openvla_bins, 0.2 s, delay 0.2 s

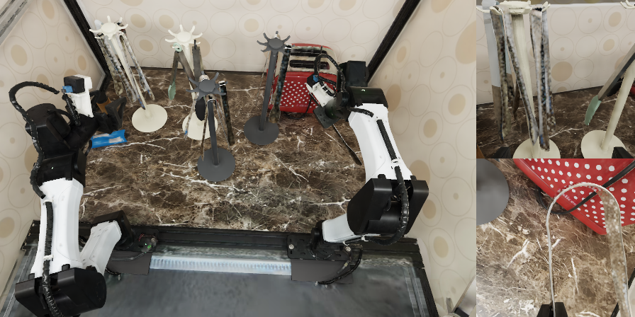R 267 -144 820, -3 -7 100, 82 -57 -1, 3. L -342 -159 695, 28 -76 58, 96 26 -13, 73. Camera 862, 2 -48 -88

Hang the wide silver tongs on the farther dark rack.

108 127 109 152 124 140 0 128 128 128 128 128 128 203
